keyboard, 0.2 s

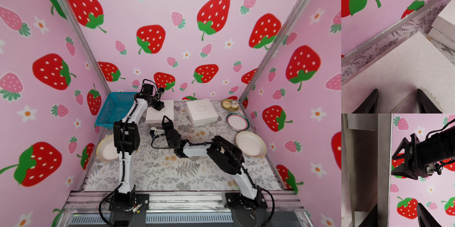R -36 640 475, -26 0 97, -7 -100 -2, 52. L -81 652 626, 39 75 53, 79 2 -61, 56. Camera 798, 0 77 64, 100 0 0

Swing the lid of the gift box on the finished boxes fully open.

R> a1 f1 L> r1
